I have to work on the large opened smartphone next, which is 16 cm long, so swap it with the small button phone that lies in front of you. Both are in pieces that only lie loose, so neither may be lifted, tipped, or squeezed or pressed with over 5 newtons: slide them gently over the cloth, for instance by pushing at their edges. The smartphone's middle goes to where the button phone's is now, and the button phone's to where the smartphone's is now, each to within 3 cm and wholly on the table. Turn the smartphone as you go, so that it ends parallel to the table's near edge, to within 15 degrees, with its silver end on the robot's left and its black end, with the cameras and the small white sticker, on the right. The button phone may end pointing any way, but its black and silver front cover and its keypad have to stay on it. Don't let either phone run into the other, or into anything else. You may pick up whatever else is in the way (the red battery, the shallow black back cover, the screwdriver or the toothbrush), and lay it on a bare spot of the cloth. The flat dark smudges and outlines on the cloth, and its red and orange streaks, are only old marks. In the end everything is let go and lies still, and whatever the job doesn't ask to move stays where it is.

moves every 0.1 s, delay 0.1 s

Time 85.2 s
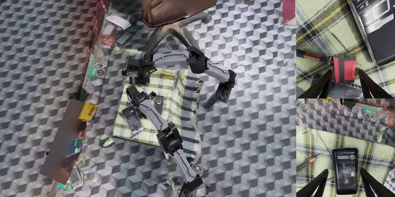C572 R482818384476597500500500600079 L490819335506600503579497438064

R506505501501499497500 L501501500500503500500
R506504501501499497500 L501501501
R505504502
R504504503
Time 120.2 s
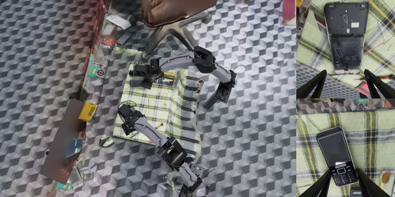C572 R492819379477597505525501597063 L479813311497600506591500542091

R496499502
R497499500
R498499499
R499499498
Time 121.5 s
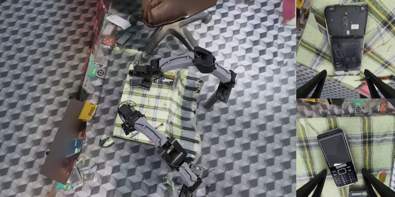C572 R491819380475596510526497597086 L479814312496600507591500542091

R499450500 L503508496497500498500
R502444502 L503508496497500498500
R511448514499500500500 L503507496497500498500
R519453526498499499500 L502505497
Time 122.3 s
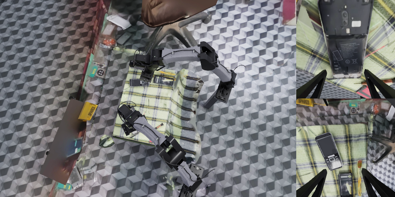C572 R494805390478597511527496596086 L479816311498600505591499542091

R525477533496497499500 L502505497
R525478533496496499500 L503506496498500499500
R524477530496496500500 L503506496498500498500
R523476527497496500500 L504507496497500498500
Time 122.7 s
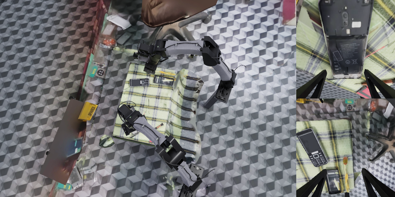C572 R500804400480598510527496596086 L479816311498600505591500542091

R520476521497496501500 L504506496497500498500
R518477516497496501500 L503504497
R516478513496496501500 L502502498
R514479509496497502500 L501501498
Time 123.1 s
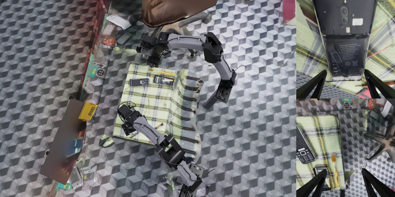C572 R504803410482598509527496596086 L479818311499600504591499542091

R513478507496497502500 L502502498
R511478505497497502500 L502502498
R511478504497498502500 L502503498
R510478504497498502500 L502503498
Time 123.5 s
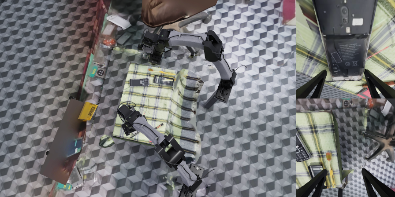C572 R507803414484598508525496597086 L479818311499600504591499542091

R510477505497498503500 L502503498
R510477505497498503500 L502504498
R508477503497499503500 L502504497
R507477500497499503500 L502503497
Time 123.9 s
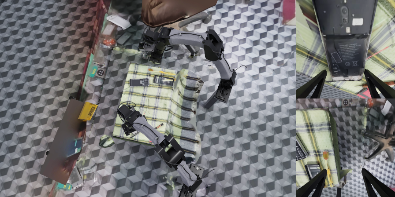C572 R508803416484598507525497597086 L479818311499600504591499542091

R506477498498499503500 L502503497
R505477497498499504500 L502503497
R505476498498499504500 L502503497
R505476498498499504500 L502503497
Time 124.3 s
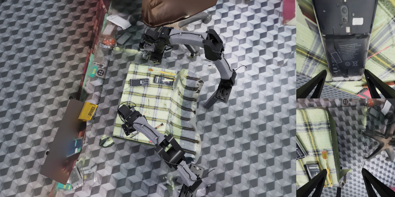C572 R509804417485599507525497597086 L479819311499600504591499542091

R505480498498499503500 L502502498
R503488499
R502497499
R500502499
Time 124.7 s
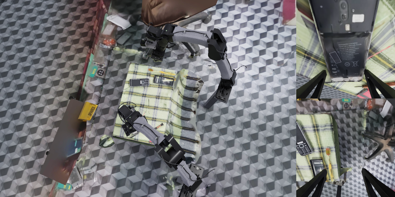C572 R510797416481598506524499597086 L480819310500600503591499542091

R498501500
R498501501
R498501501
R498501501
R498501501
R498501501
R498501501
R498501501
R498501501 L508499501500497496500
R498501501 L516499502501494492500
R498501501 L521499503500489490500
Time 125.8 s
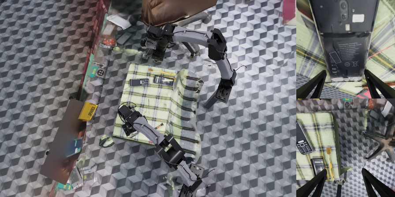C572 R510797416482598505524500597086 L480819310500600503591499542091

R499502501 L526498504500484488500
R499502501 L530498507499481488500
R500503500 L533498510499479489500
R500503500 L533499514499479490500
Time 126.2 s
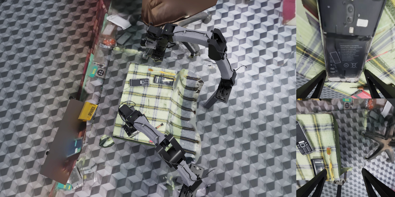C572 R510797416481598505524500597086 L481819312500600504584497554091

R500503500 L530499517500478492500
R501503500 L526499519501477494500
R501503500 L522499521502477496500
R501503500 L519499521503477498500
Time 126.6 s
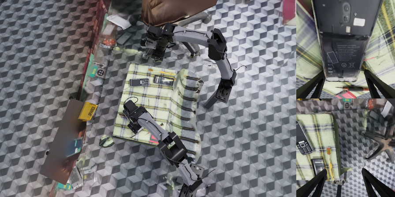C572 R510797416481598505524500597086 L487819317501600504572497569091

R501503500 L516499522503477499500
R501502500 L513499523504476500500
L511499522504477501500
L507499518504482501500
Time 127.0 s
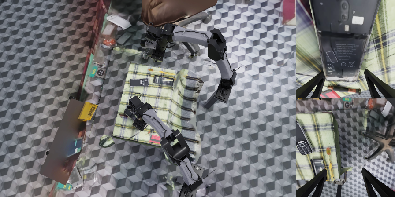C572 R510797416481598505524500597086 L492819322500600504557497582091

L507499516503484501500
L507499515503485501500
L507499514503487501500
L507498510502491500500
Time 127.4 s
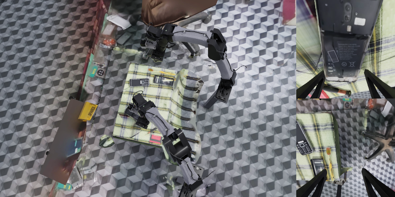C572 R510797416481598505524500597086 L494819325498600505545497589091

L506498504500494498500
L504498505502498498500
L504497509504501498500
L503497512505502498500
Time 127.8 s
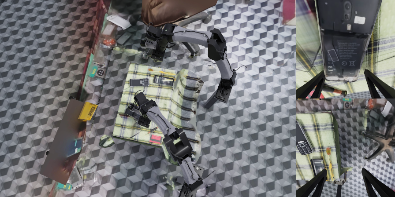C572 R510797416481598505524500597086 L495819326497600505540496592091

L504497511504502498500
L504497510504502498500
L504497510504502498500
L504498510504502497500
L504497510504502498500
L504497510504502498500
L504497510504502498500
L504497510504502498500
L503498509504502498500
L501498507
L499499504
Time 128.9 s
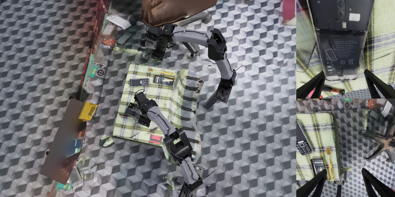C572 R510797416481598505524500597086 L497819328500600508541493591091

L498500501
L497500500
L496500499
L496500499
L496500499
L497500499
L497500499
L497500499
L497500499
L497500500
L496495489495500501500
L494490479491501502500
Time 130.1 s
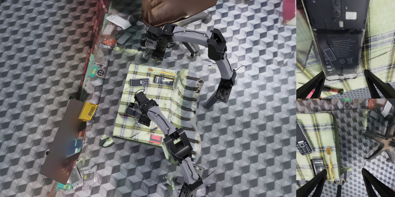C572 R510797416481598505524500597086 L497818329500600510542491590091

L494478477490501502500
L496468477490501501500
L484463484494499503500
L472462491497498506500
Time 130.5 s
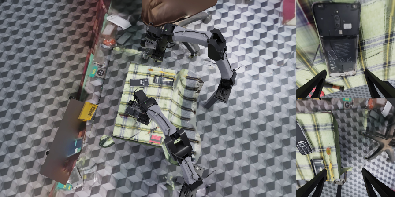C572 R510797416481598505524500597086 L495813330497599510545493589091

L453474501500497510500
L441490509501497513500
L446510507498498511500
L454520503495498508500
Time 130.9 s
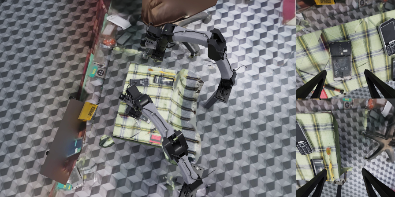C572 R510797416481598505524500597086 L479804337484597518545491589091

L471522497494499504500
L482520494494499501500
L499512491494498499500
L508505494495497498500
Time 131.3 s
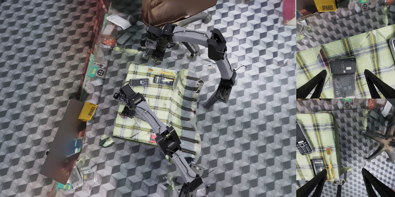C572 R510797416481598505524500597086 L471813340481597515545495589092

L508500492495497499500
L506499491496496499500
L505499490496496499500
L505499490496496499500
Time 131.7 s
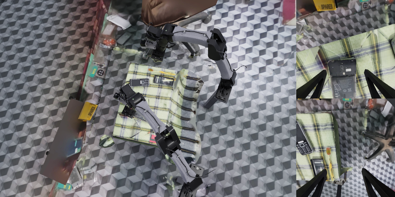C572 R510797416481598505524500597086 L471814341481597515546495589092

L504499489496496499500
L504499490496496499500
L505499490496497499500
L504499491496498499500
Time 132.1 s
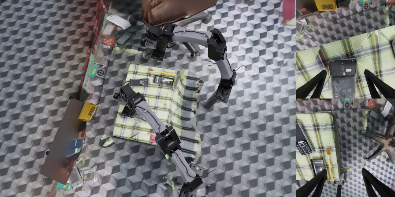C572 R510797416481598505524500597086 L471814340481597514544496590092

L504499493497499499500
L503498494
L502498497
L501497498
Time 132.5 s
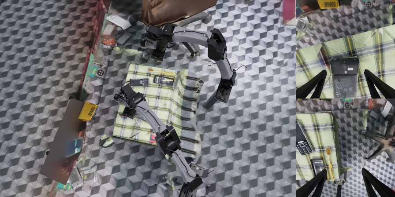C572 R510797416481598505524500597086 L472814339481598511543498590092

L501497499
L500497500
L500496501
L499495502
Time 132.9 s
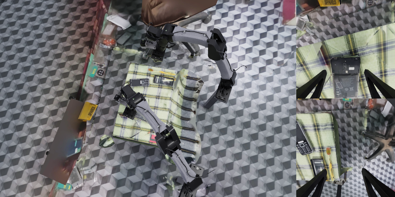C572 R510797416481598505524500597086 L472815338482598510542499591092

L499495502
L499495502
L499495502
L499495502
L499499501500500500500
L500503501
L500506500499500499500
L500508500
L501511500498500498500
L501514499
L501515499498500498500
L501515500
L501515500
L501515500
L501515500
L501515499
L501515500
L501515499
L501514499498500498500
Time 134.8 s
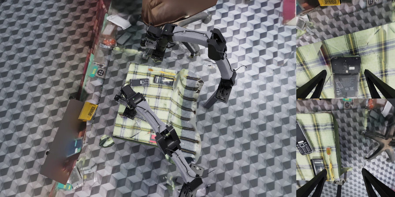C572 R510797416481598505524500597086 L473815338482598509542499591092

L501511499
L501506499
hold
hold
